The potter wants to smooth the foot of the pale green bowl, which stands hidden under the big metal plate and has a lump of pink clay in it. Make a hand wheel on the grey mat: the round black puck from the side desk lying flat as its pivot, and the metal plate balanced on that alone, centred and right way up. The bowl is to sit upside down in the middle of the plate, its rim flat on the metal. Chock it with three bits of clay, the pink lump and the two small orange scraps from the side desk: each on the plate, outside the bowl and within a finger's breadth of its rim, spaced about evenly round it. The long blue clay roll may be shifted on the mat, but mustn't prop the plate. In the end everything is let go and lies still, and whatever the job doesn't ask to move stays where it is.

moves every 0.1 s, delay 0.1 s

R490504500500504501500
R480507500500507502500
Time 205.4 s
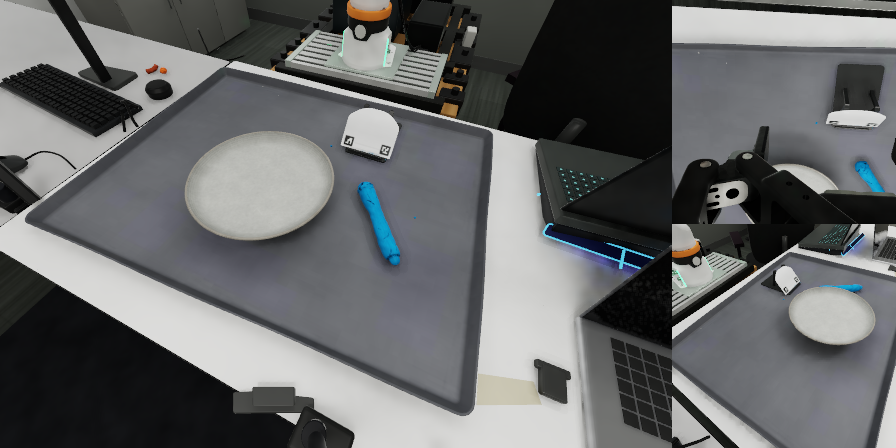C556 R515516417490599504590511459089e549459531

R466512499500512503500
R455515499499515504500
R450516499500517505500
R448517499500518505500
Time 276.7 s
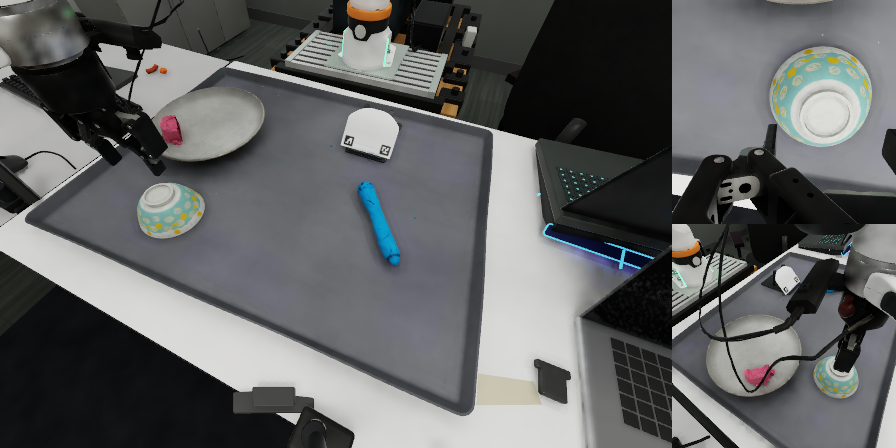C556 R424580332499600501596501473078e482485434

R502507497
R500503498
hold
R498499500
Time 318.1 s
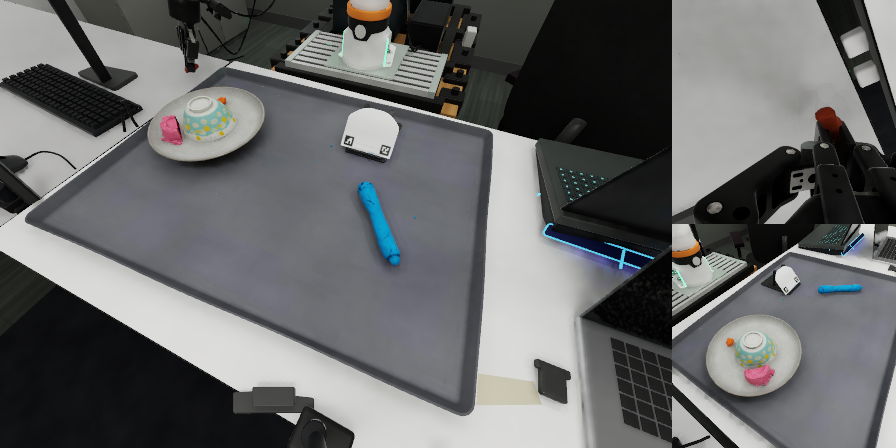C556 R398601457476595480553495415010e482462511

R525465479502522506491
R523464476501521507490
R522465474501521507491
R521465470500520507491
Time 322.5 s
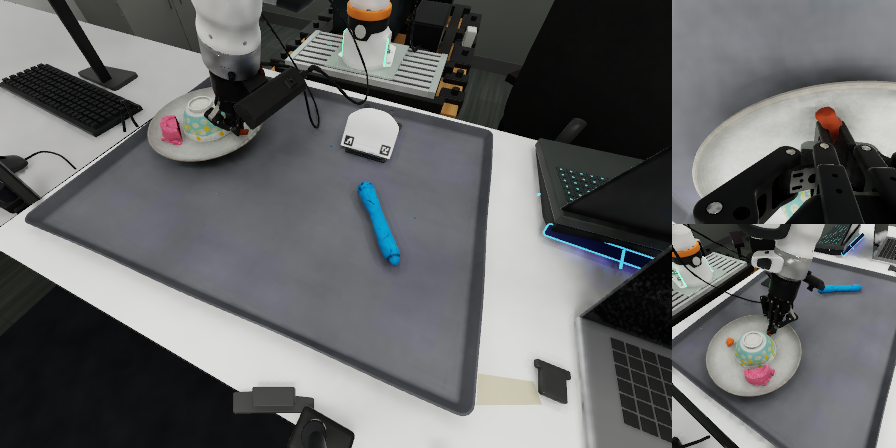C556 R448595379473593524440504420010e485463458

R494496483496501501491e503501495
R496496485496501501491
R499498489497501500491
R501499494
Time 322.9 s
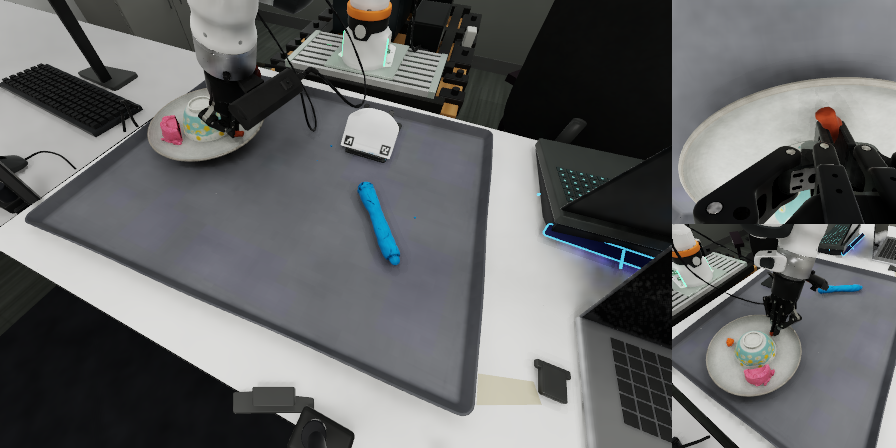C556 R446594376472593522440501420010e485463457

R502500498
R502501500
R502501501
R502500501
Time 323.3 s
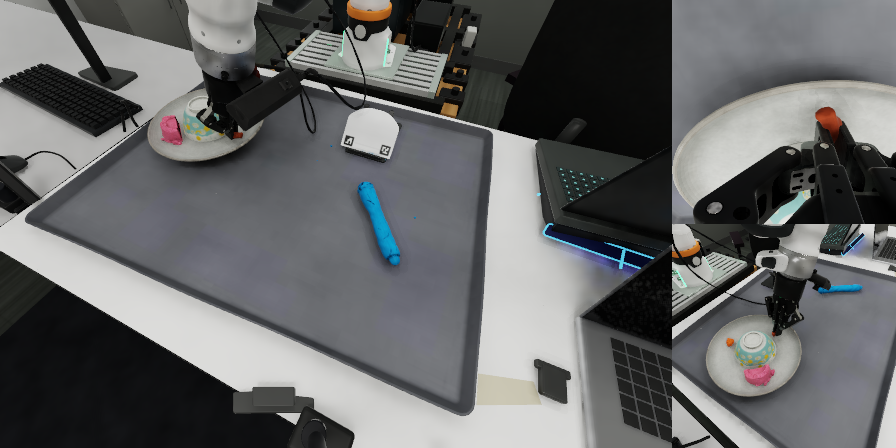C556 R446594375472594521440500420010e485463456

R502500501
hold
R501499501500499500514
hold
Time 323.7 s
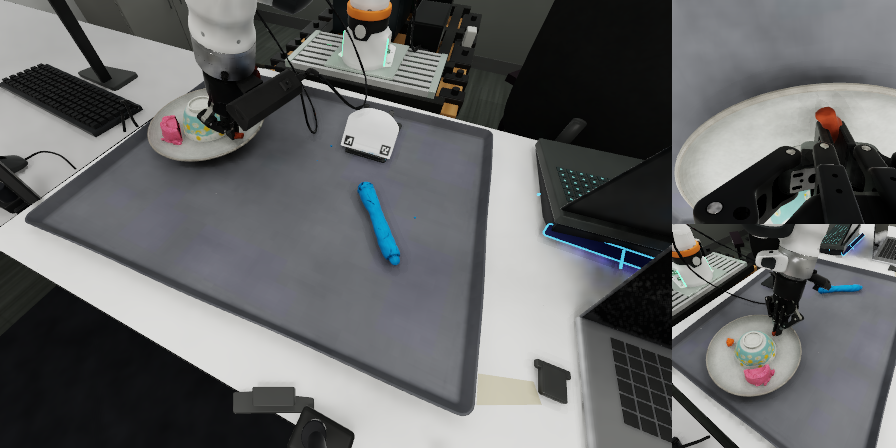C556 R447594375473594521439500421010e485463456

R500499502500499500509
R500499502
R500499502500499500504
R500499502500499500507
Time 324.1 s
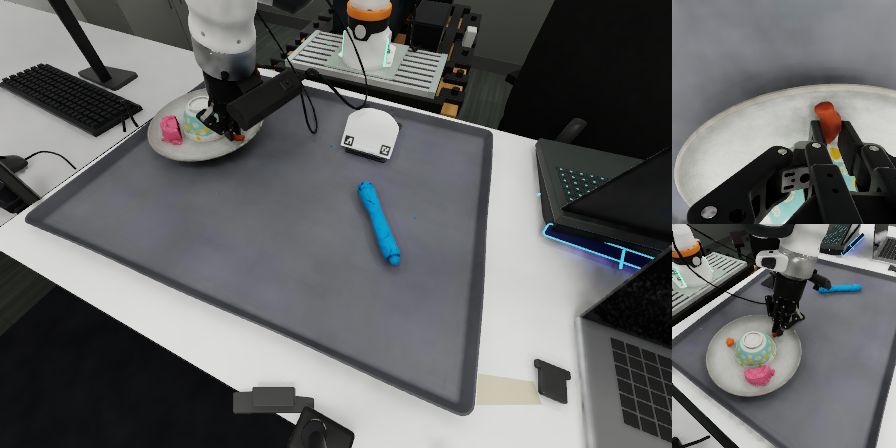C556 R447594375473594521439500421020e485463456

R500499502501499500505
R500499502
R499499502
R499499502
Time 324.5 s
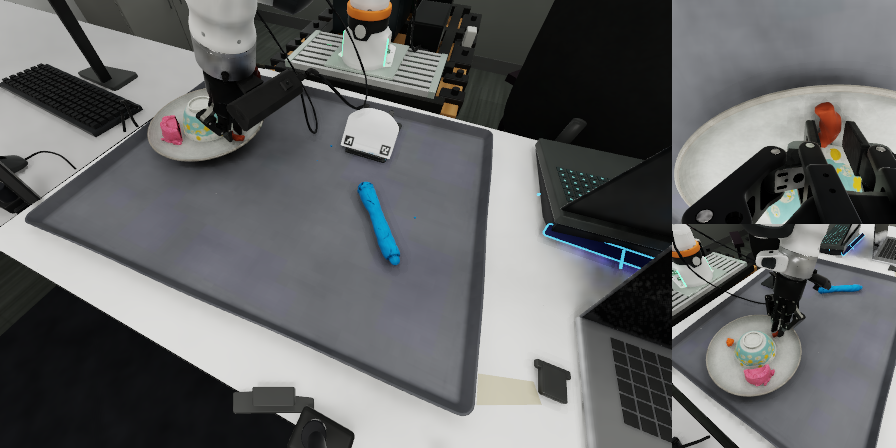C556 R447594375473594521439500420026e485463456

R499499502
R499499502
R499499502
R499499502
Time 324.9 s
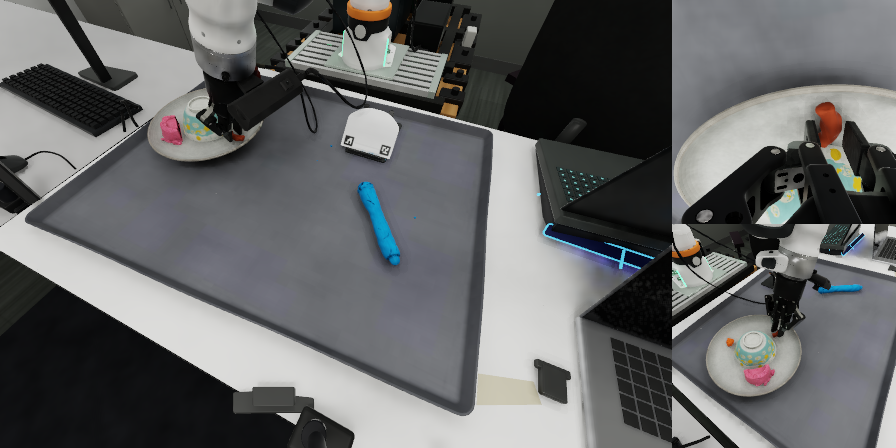C556 R447594375473594521440500420026e485463456

R500499502
R500498501
R500498501
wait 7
R503491498
R506482496
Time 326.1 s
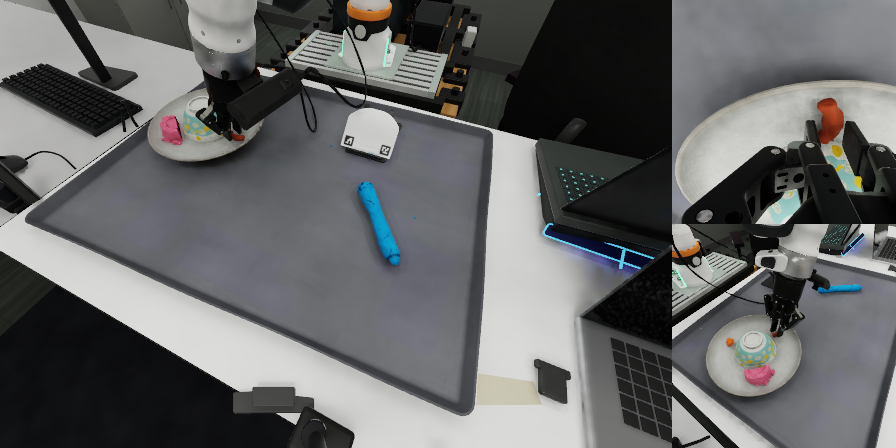C556 R446594375472594521440500420026e486463457

R507470494499502500540
R506461494498504499540
R499456498496507498540
R492454502494509496540
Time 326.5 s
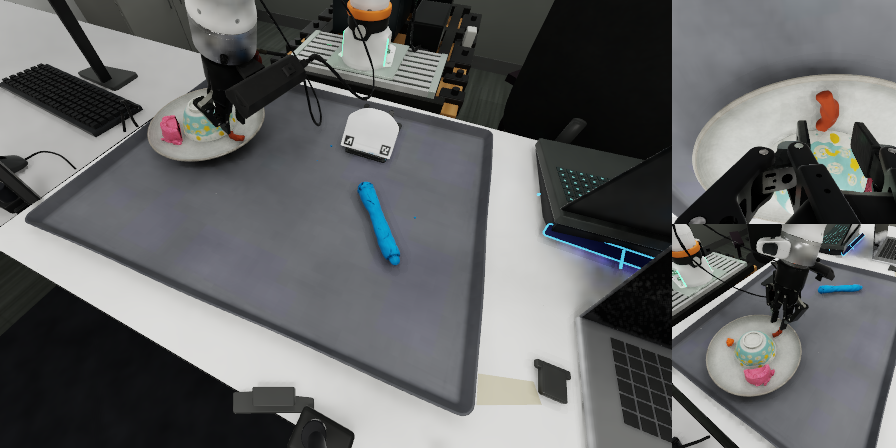C556 R450585374474594521437500422047e490459459

R485456508493511495540
R482458511493513495533
R480460514493513495523
R480462515492514494514
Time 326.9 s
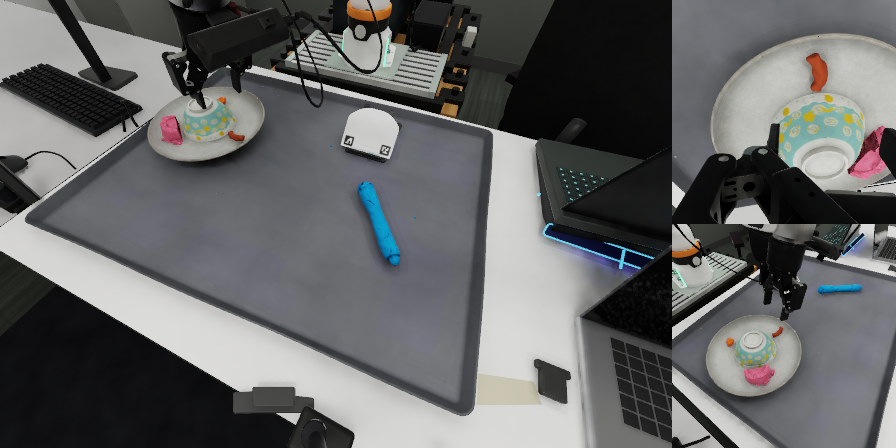C556 R446573376481597518429499430079e496454464

R479463516492514494505
R477464518492514494500
R475466519492515494500
R474467519492516494500
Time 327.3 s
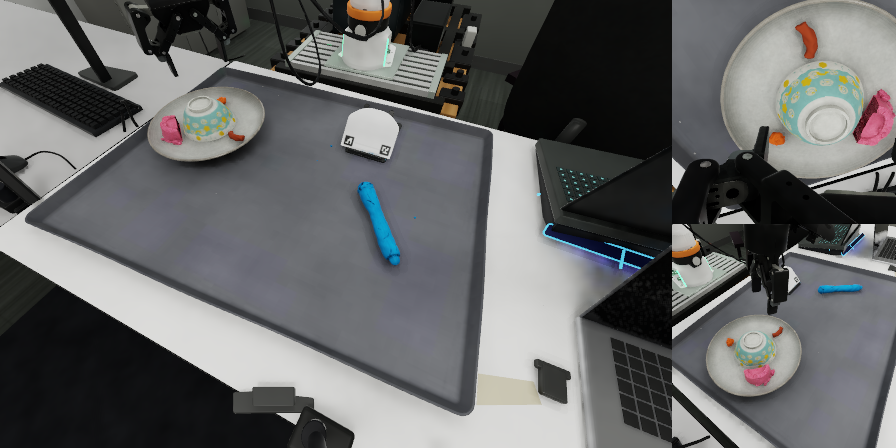C556 R440563381490599512419499441089e501451469

R475470517492515494500
R476472515492515494500
R483481510494510496500
R488488505497506498500
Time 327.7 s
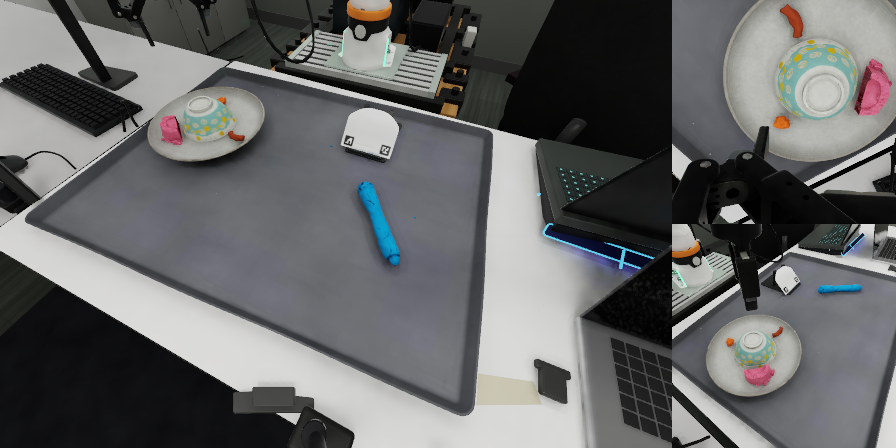C556 R434555386497600504411500454089e505449472

R493494502499503499500
R496497500
R495497500
R495497500
R495497500
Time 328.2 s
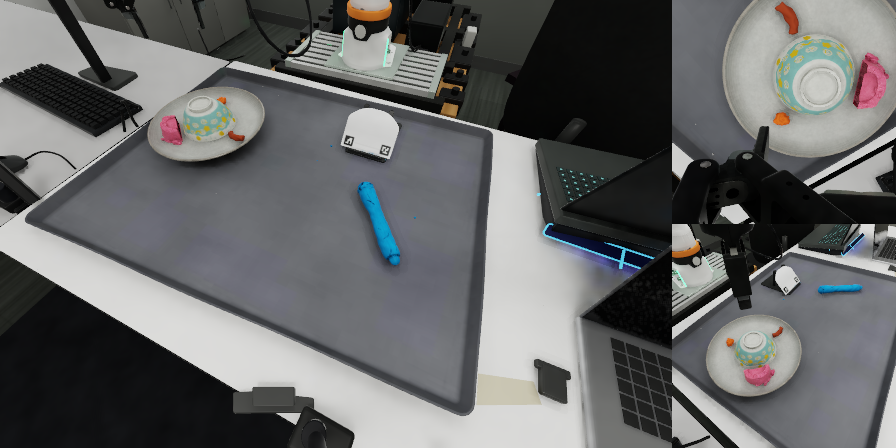C556 R433553387498600503410500456089e506448473

R496498500
R497500499
R498501499
R500502498
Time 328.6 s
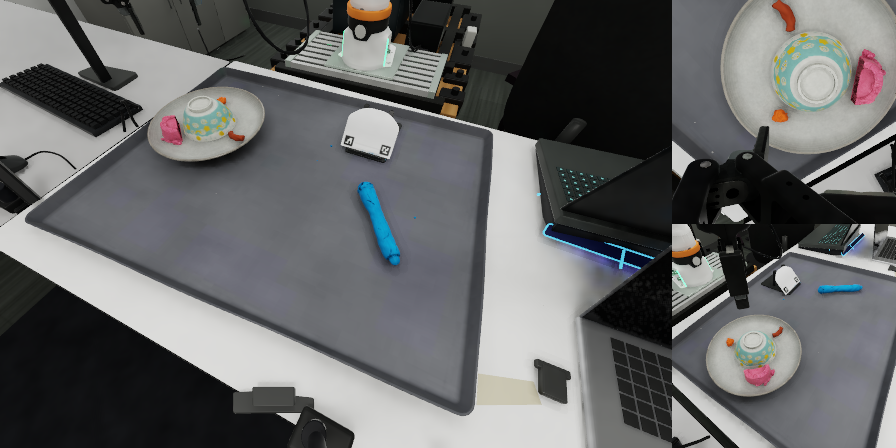C556 R432552387498600503410500457089e506448473

R500502498
R500502498
R500501498
hold
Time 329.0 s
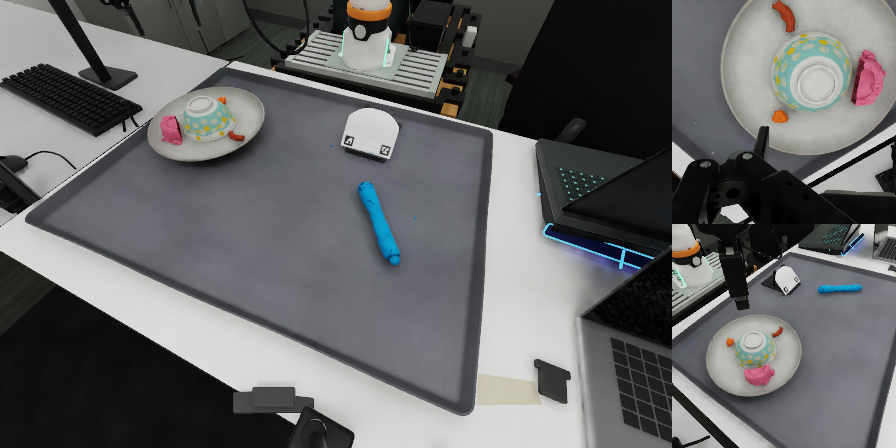C556 R432552387499600503410500457089e506448473

hold
hold
hold
hold
hold
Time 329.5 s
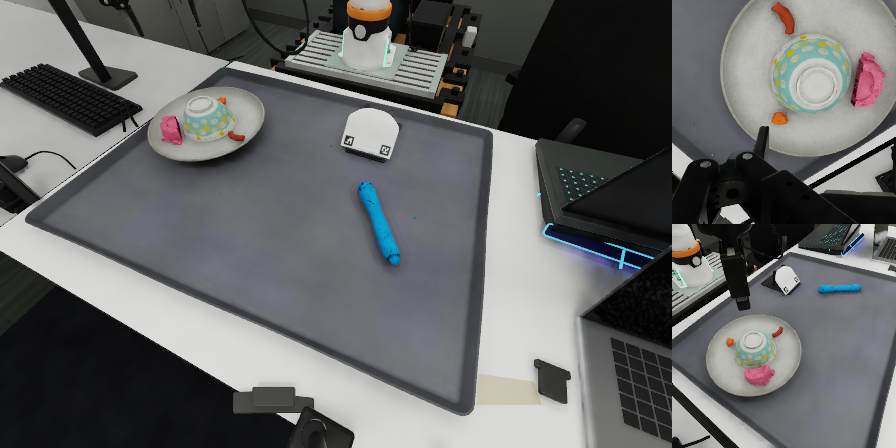C556 R432552387499600502409500458089e505448473

hold
hold
hold
hold
